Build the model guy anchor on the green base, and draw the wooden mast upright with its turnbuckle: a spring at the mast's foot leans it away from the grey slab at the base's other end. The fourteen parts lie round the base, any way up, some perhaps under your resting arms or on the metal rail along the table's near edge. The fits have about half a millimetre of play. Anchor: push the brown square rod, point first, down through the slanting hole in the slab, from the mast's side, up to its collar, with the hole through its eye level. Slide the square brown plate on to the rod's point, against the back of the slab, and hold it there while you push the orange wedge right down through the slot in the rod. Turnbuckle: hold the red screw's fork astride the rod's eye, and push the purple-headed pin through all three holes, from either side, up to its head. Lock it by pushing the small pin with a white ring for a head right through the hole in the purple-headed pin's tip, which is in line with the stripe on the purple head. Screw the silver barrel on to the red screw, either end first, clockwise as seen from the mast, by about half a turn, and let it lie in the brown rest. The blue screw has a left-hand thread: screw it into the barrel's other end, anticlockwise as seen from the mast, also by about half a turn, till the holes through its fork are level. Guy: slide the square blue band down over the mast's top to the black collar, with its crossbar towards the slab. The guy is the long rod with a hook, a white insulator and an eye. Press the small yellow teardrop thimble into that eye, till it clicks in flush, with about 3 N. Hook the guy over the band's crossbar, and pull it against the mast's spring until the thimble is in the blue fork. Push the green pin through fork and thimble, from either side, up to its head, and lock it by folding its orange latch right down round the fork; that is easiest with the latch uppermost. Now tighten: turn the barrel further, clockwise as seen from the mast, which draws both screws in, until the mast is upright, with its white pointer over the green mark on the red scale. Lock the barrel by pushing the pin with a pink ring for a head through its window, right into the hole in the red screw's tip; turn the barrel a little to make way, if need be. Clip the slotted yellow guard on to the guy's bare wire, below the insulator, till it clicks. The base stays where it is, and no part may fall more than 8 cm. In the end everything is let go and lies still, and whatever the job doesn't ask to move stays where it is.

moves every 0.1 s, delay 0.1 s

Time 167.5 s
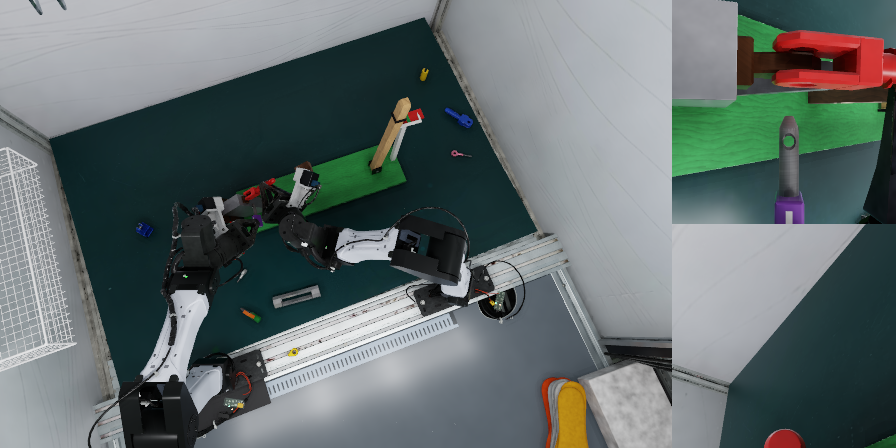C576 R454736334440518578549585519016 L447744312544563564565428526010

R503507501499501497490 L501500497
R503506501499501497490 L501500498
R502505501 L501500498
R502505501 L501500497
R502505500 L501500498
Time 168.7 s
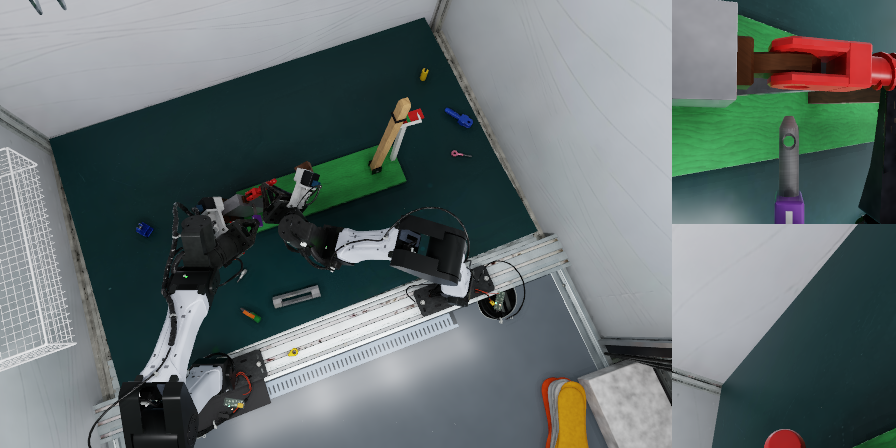C576 R454738334441519579551584518016 L447744312544563564565428526010

R501502500 L501500498
L501500498
hold
hold
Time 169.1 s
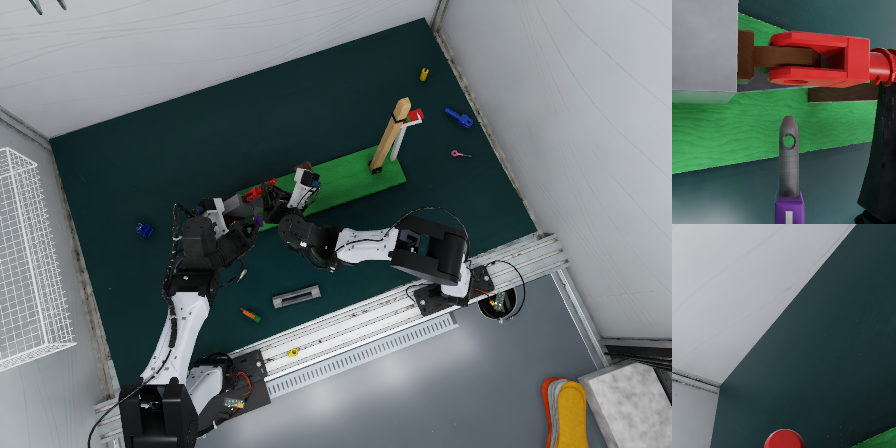C576 R455738334442520579552584518016 L448744311544563564565428526010

hold
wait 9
L502501502501499501491
L503502505502499501491
L501502507
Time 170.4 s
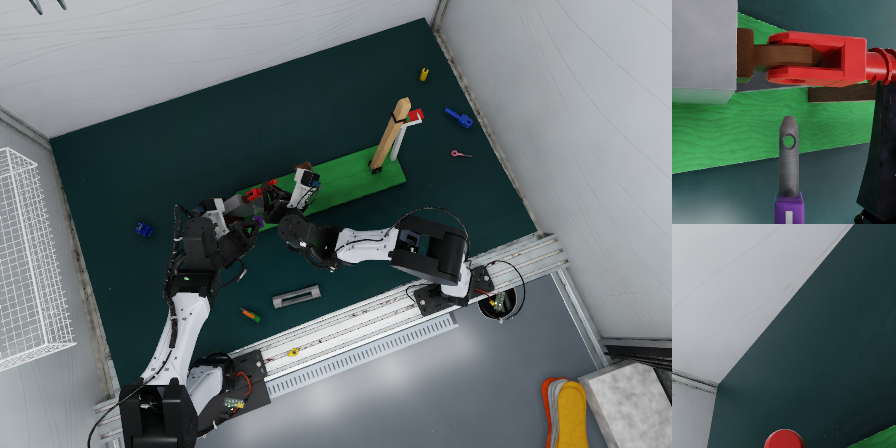C576 R455738334442520579552583517016 L448744311544562565565428526010

L497500510
L496502509
L497503507
L498502506
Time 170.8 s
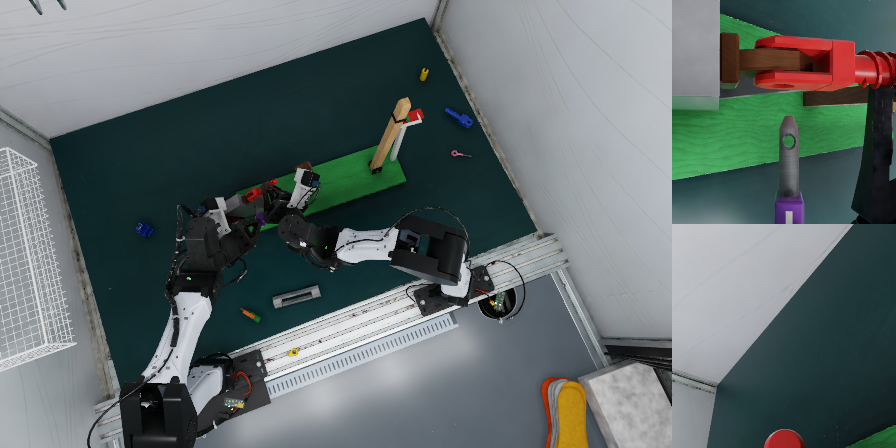C576 R455738334442520579553583517016 L449744312544561566565428524010

L498500506
L498500506
L498500506
L498500506
L498500506
L498500506
L498500506
L498499505
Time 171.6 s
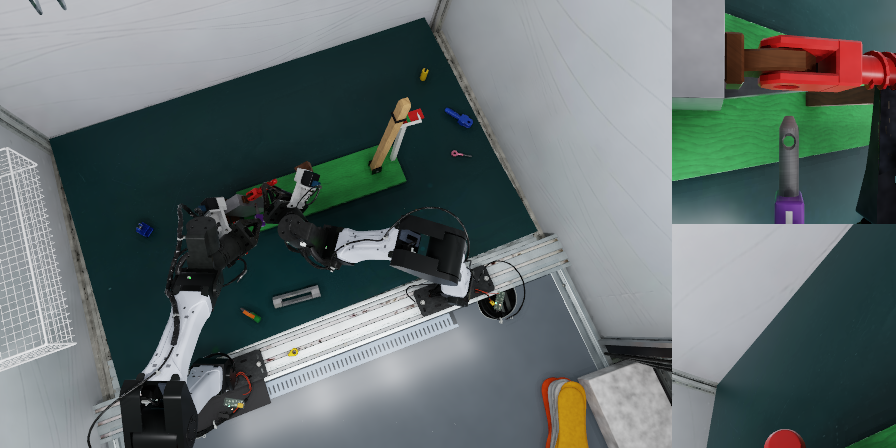C576 R455738334442520579553583517016 L449745312543562565565428525010

L499497504
L499497503
L499498502
L499498502
L499498502
L499498502
L499498502
L499498502
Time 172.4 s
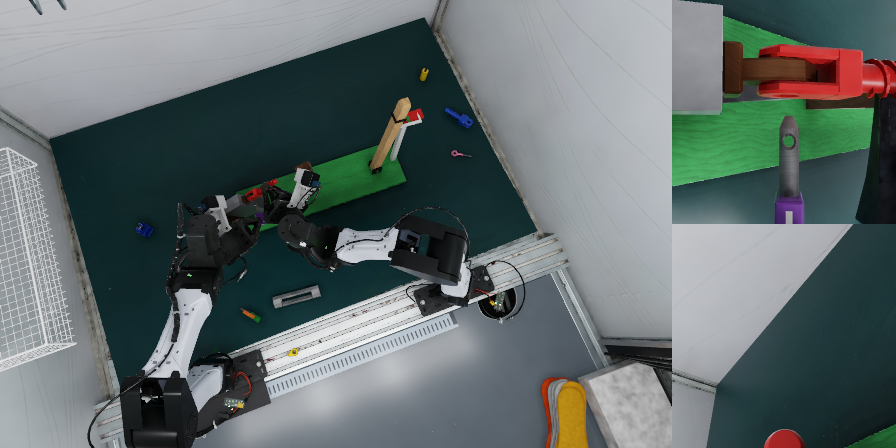C576 R455738334442520579553583517016 L449745313543562565565428525010

hold
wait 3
L498501500
L497502501
L498502501
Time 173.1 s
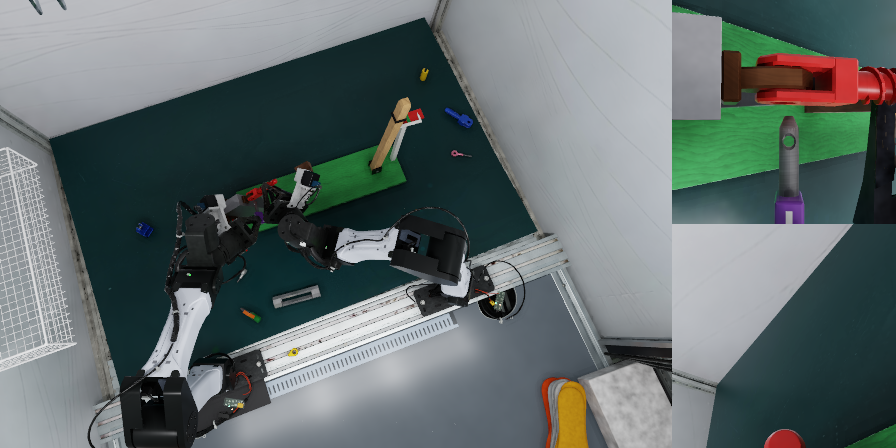C576 R455738334442520579553583517016 L448745314543562566565428525010

hold
hold
L502498500
L502498500
L502499499
L502499499
hold
L502499499
L502499499
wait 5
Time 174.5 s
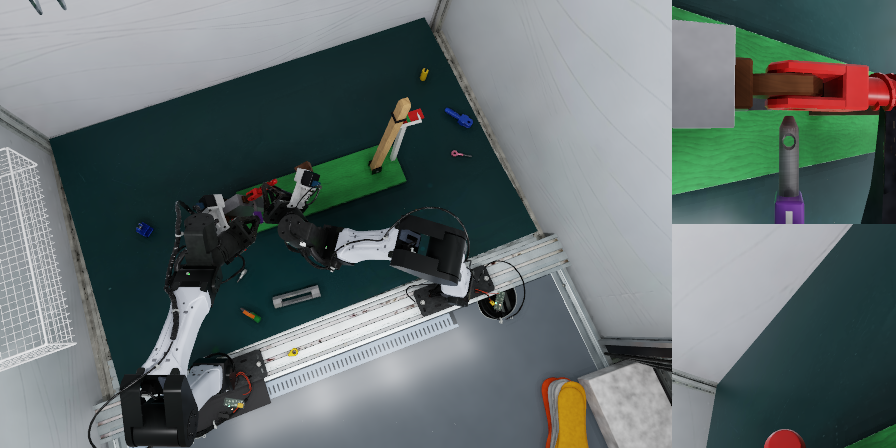C576 R455738334442520579553583517016 L448745314543562566565428525010

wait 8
L499500502
L499500504
L498499506
L498499508
L498500507
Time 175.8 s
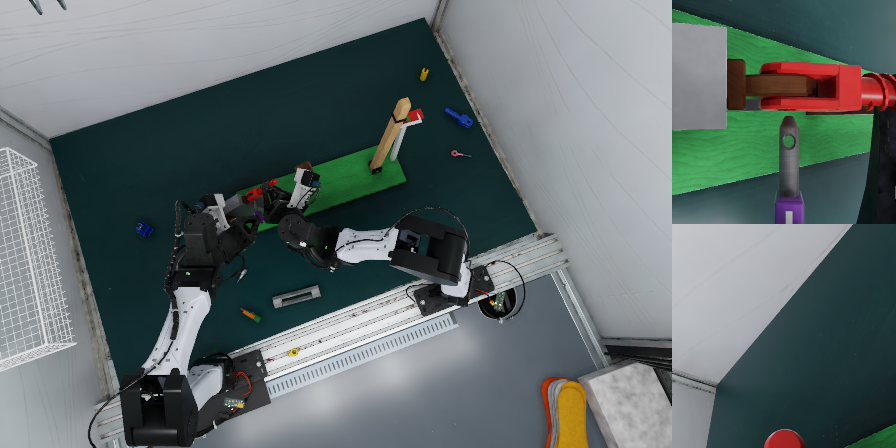C576 R455738334442520579553583517016 L448744315543561566565428524010

L498502505
L497502504
L497502504
L497502504
L497502504
L497501504
L497502504
L497501504
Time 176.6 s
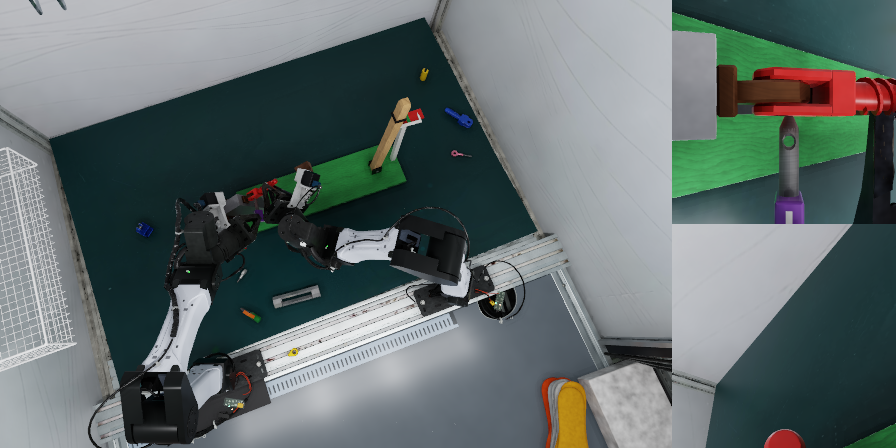C576 R455739334442520579553583517016 L448745315544561565565428524010

L496501504
L496501504
L497500504
L496500504
L496500504
L496500504
L496500504
L496500504
L496500504
L497500503
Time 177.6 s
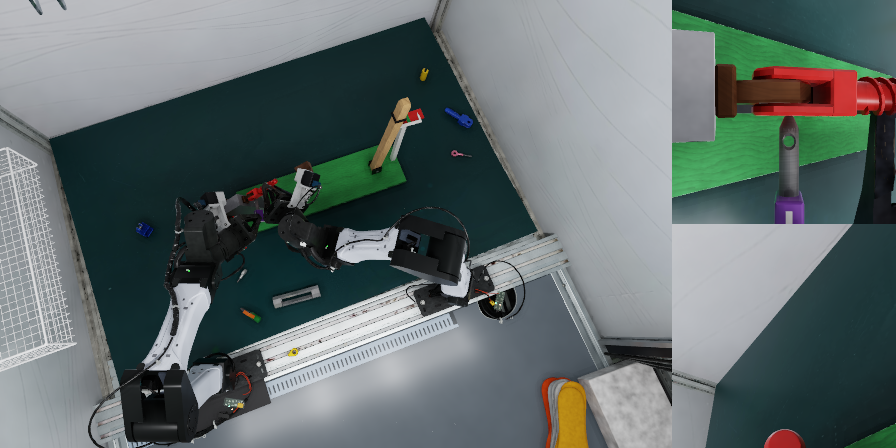C576 R455739334442520579553583517016 L448745315545562565565428524010

L497500503
L496500503
L496499503
L496499503
L497500503
L497500503
L498499498
L499500495
L500500492
L500500492
L501500489
L503501487
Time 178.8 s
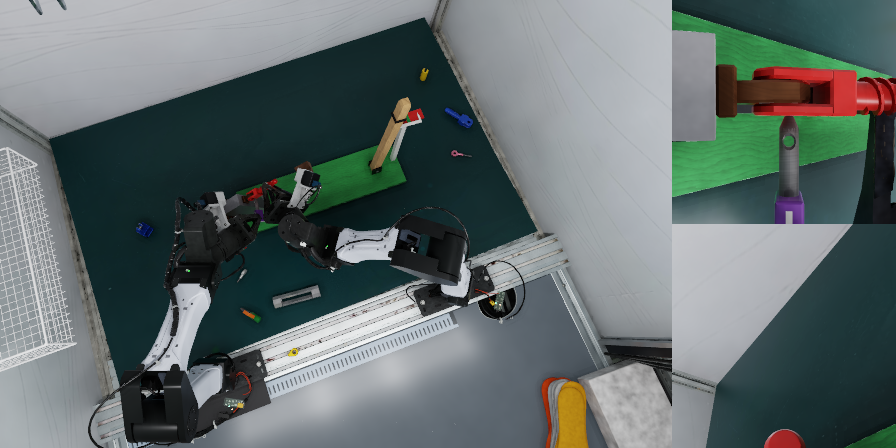C576 R455738334442520579553583517016 L448744315545562565565428524010

L504502484
L506504482
L506505484
L506506487
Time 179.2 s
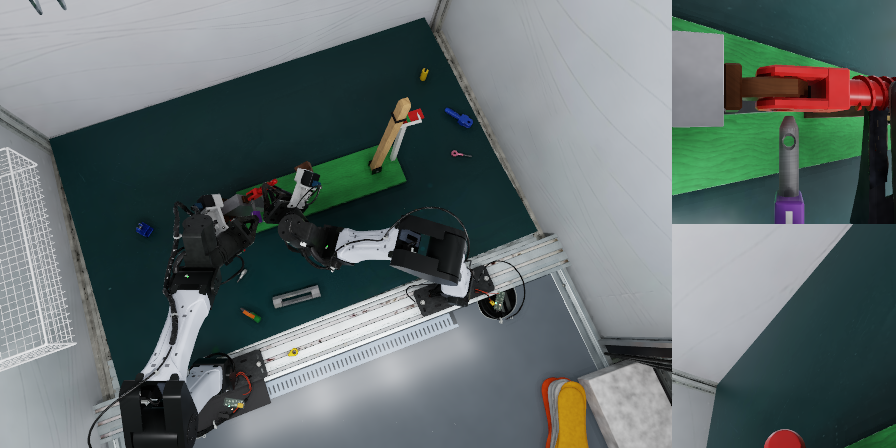C576 R455738334442520579553583517016 L447743314542561567566428524010

L505507489497500499491
L505507489497501499491
L505507489497501499491
L506507488497501498491
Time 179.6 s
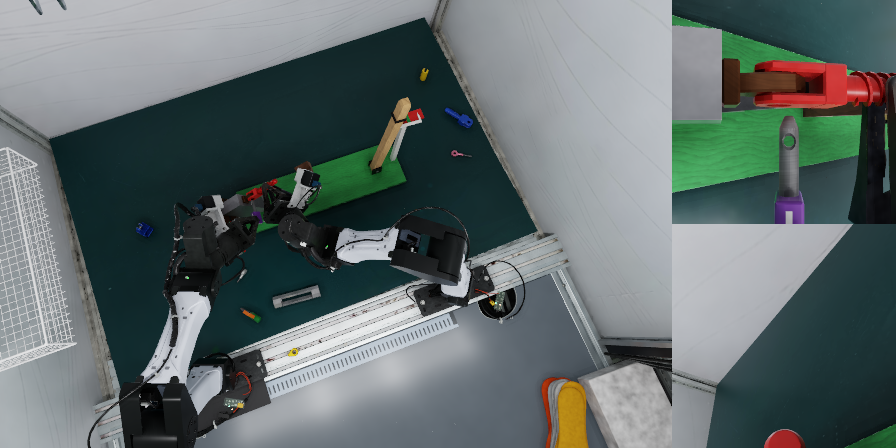C576 R455738334442520579553583517016 L447743313542561568566429524010

L506507488497501498491
L506507488497501499491
L506507488497501499491
L506507488497501498491
L506507488497501498491
L506507488497501498491
L506507488497501498491
L506507488497501498491
L505505490
L504502494
L502501497
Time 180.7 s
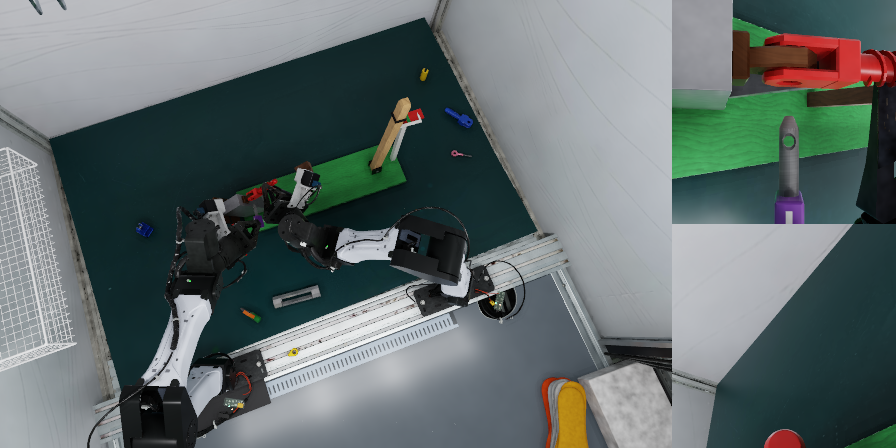C576 R455738334442520579553583517016 L448744311542561567565428525010

L502502497
L502502497
L502502497
L502502497
L502502497
L501502497
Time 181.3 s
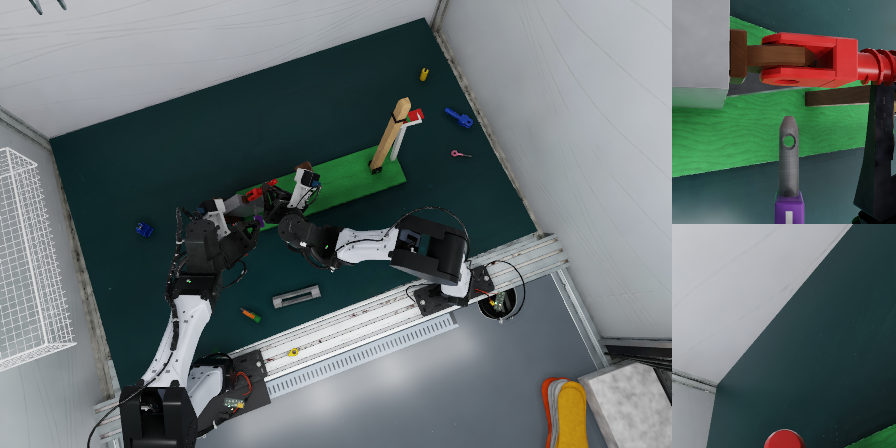C576 R455738334442520579553583517016 L448744311543561567565428525010

L501502498
L500502498
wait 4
L501501502
L501502504
L499501506
L497501509
L496501511
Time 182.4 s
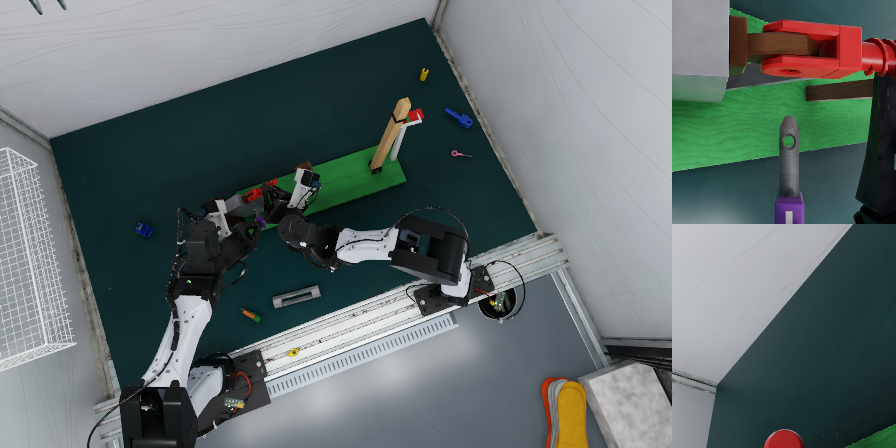C576 R455738334442520579553583517016 L449745311544562566565428525010

L495499513
L496496513
L495493512503500501491
L496495510
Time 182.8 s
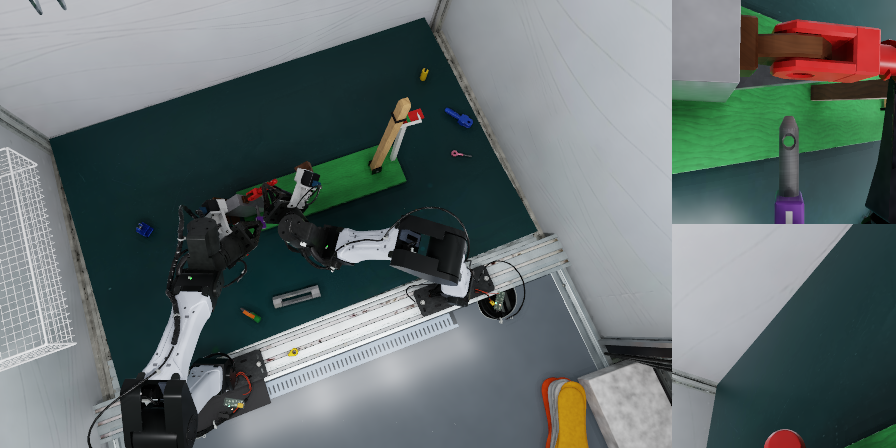C576 R455738334442520579553583517016 L449746311544563564564428526010

L496496509
L496496509
L496495509
L496496509
L496496509
L496496509
L496496509
L496496509
L497496508
L499496506
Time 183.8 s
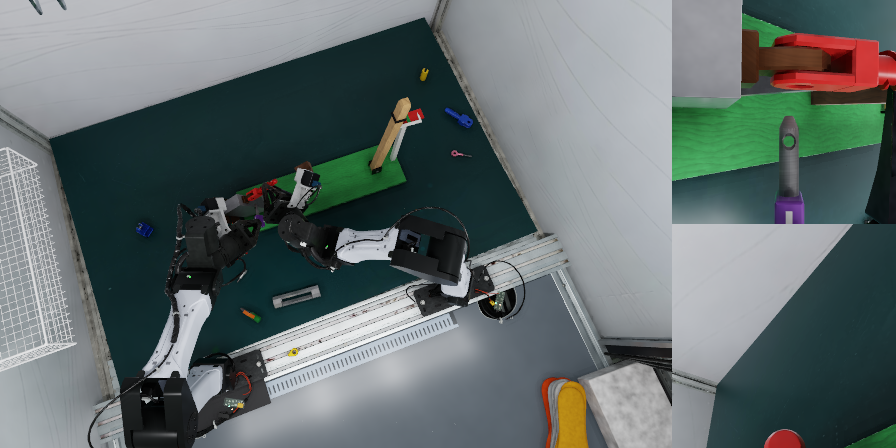C576 R455738334442520579553583517016 L448746312544562565565428526010

L500497504
L500498503
L500498502
L500498502
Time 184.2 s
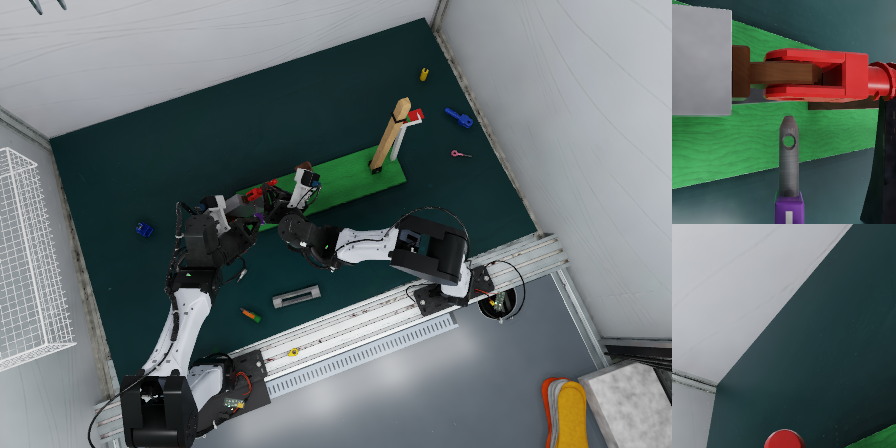C576 R455738334442520579553583517016 L448745313544562565565428524010

L500498502
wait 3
L499500502
L498500503
L498500503
L499499501
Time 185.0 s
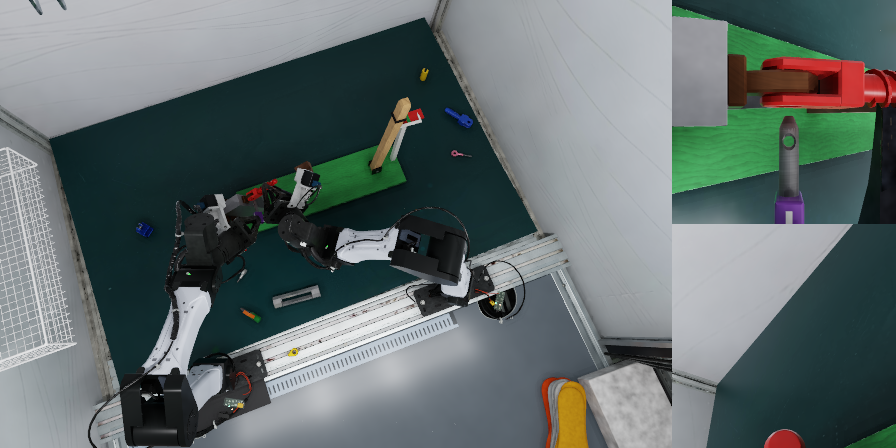C576 R455738334442520579553583517016 L448745314544562565565428524010

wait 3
L500499502
L499499503
L499499505
L498500505
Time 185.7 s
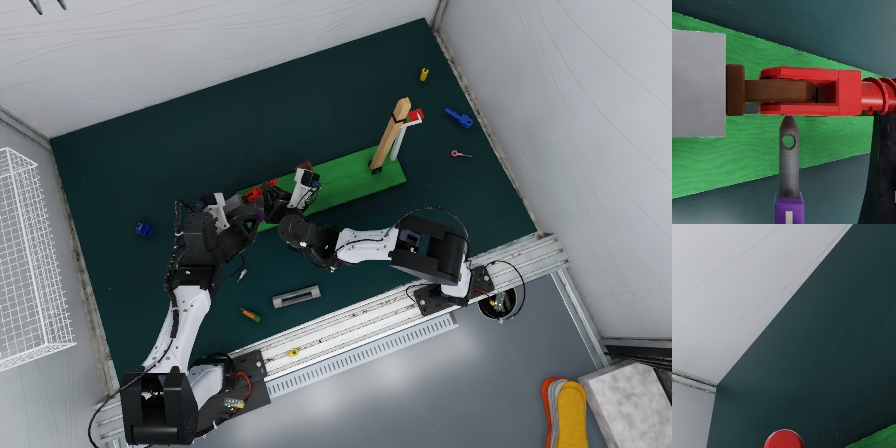C576 R455738334442520579553583517016 L448745315544562566565428524010

L499501504
L498500504
L499499503
hold
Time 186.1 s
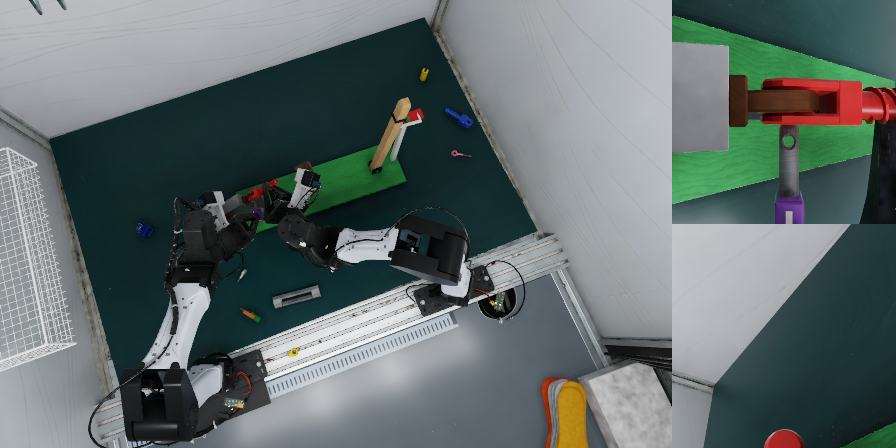C576 R455739334442521579553583517016 L447745316544562565565428525010

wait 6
L499500504
L498500506
L498500507
L498500509
L497500512
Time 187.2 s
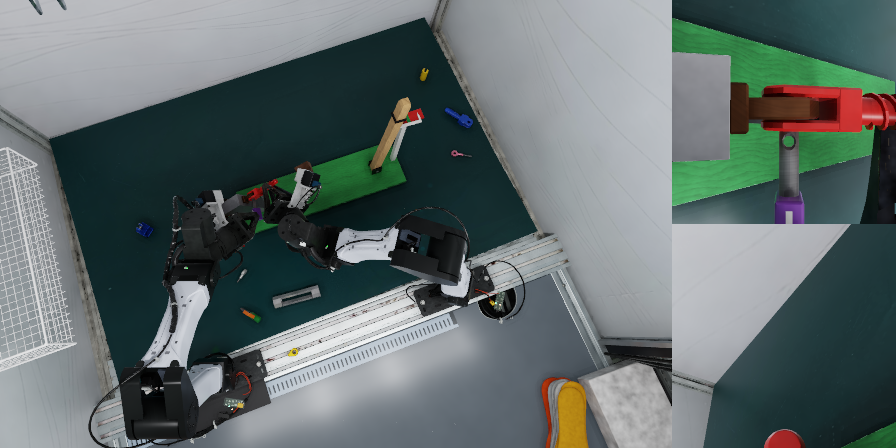C576 R455739334442521579553583517016 L447745316544562565565428525010

L496500513
L500500500500500500491
L500500500500500500491
hold
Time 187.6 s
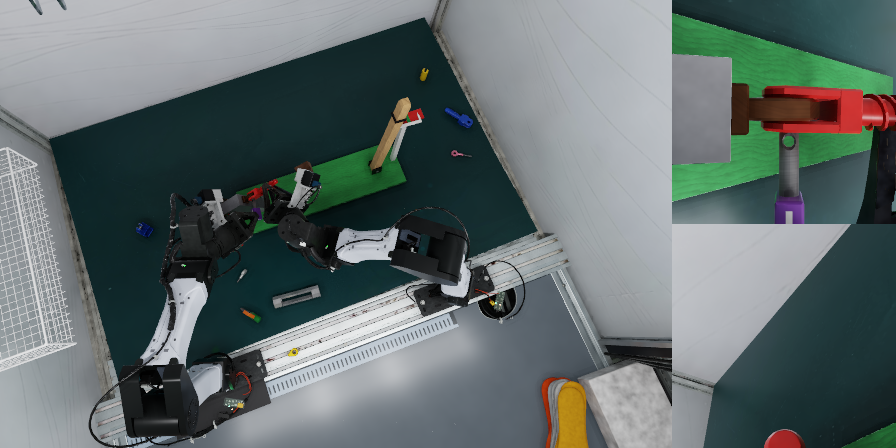C576 R455739334442521579553583517016 L447745316546563563564427526010

hold
L496497503502498501491
L494494506503497502491
L492491508505497502491
L492488510507496503491
L490485513508495503491
L489483513508495503491
L488480514510495503491
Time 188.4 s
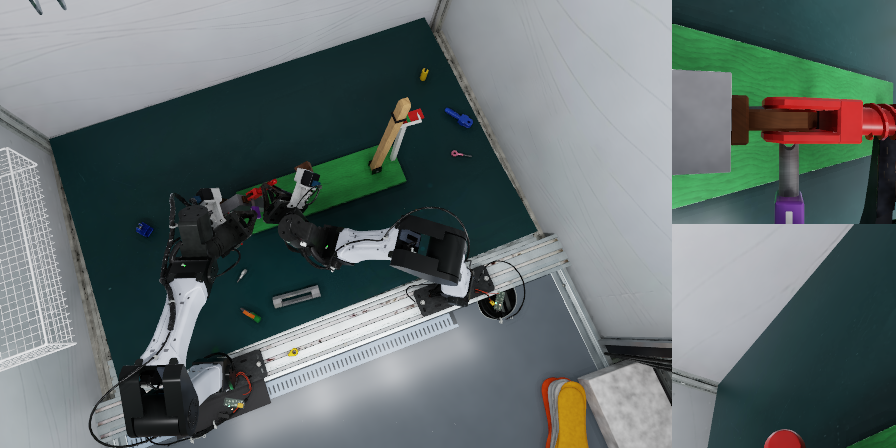C576 R455738334442520579552583518016 L446744317545562564564428525010

L486477517511494504491
L486477517511494504491
L486477517511494504491
L486478516511494504491
L486478516511494504491
L487478516511494503491
L486478516511494503491
L486478516511494503491
L487478516511494503491
L487478516511494503491
L484479518511493504491
L482480520511492505491
L479481521511491506491
L479481521511491506491
L480480521511491506491
L480480521511491506491
L480480521511491506491
L479481521511491506491
L480480521511491506491
L480480521511491506491
L480480521511491506491
L480480521511491506491
L478483523511490507491
L477485525511490507491
L477485525511490507491
L478485522511490507491
L479485518510490506491
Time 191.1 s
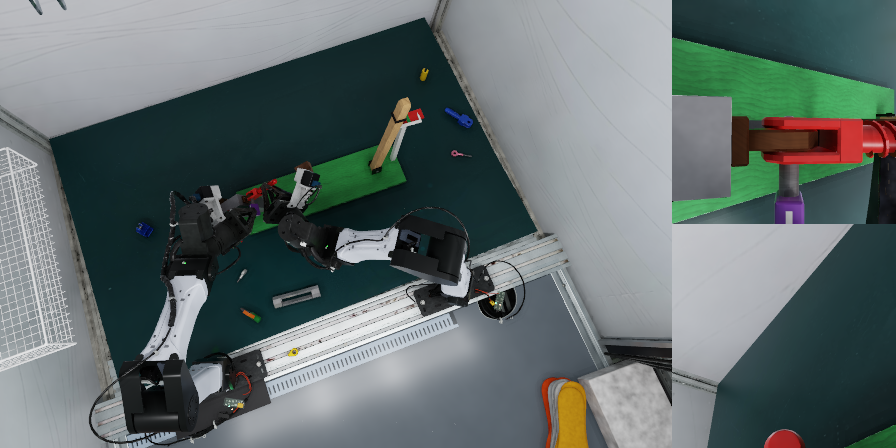C576 R455738334442520579552583517016 L445744319544562565565428525010

L479484518510490506491
L480485517510490506491
L479484517510490506491
L479484517510491506491
L479484517510491506491
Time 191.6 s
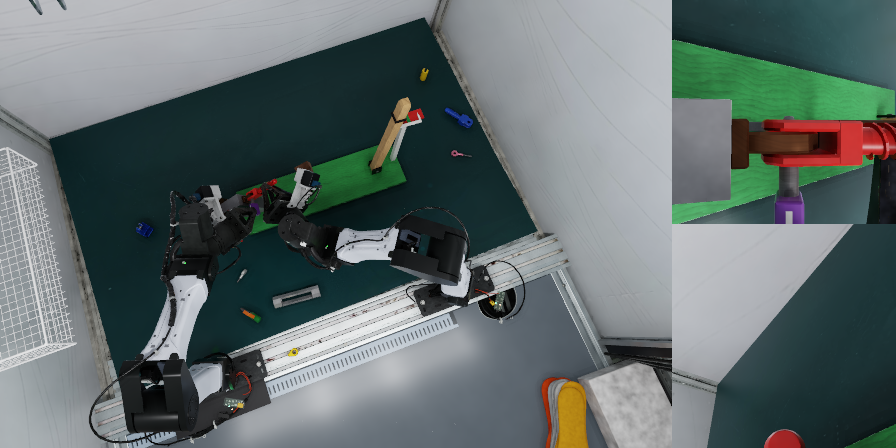C576 R455738334442520579552583517016 L445744319543562566565428525010

L480484517510491506491
L479485520510490507491
L477486523511489507491
L477486524511489507491
L477486523511489507491
L478485519510490507491
L479485517509490506491
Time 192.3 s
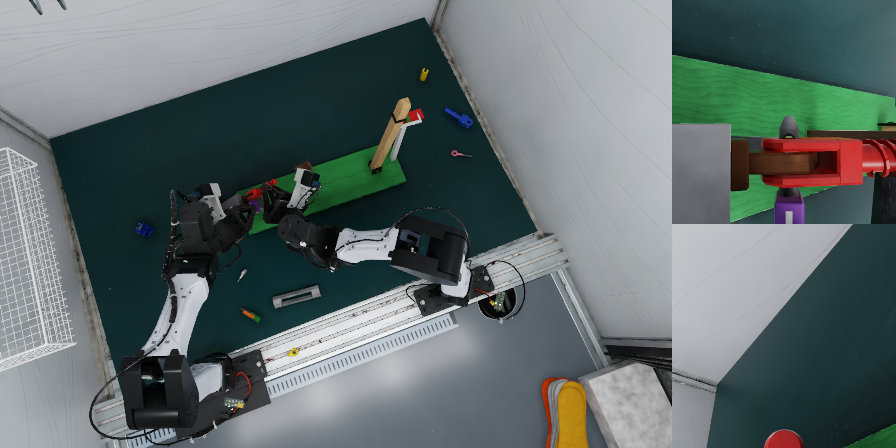C576 R455738334442520579553583517016 L445745321542561567566428524010

L479485516509490506491
L479485516508490506491
L479485516508490506491
L479485516508490505491
